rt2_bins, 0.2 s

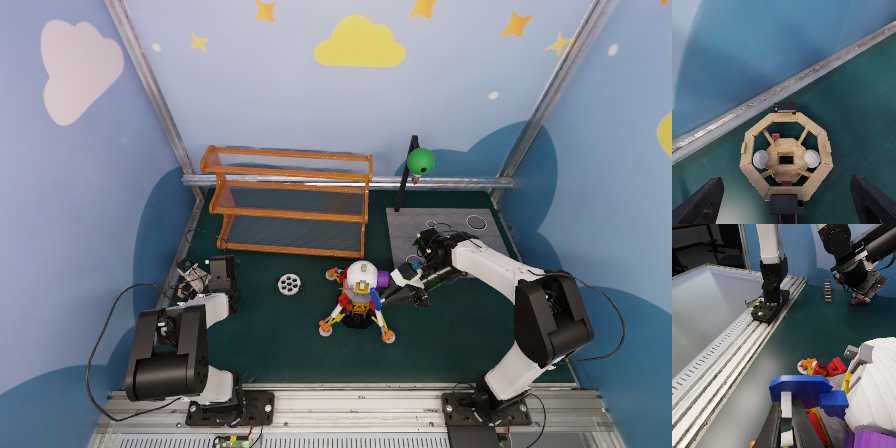R 200 -60 185, -36 87 -34, 92 38 0, 6. L 287 448 69, 41 70 -59, 85 -53 -5, 92. Camera -138 74 882, 64 -2 -77, 0 -100 2

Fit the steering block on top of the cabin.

0 128 128 128 128 128 128 255 128 128 127 128 129 128 0
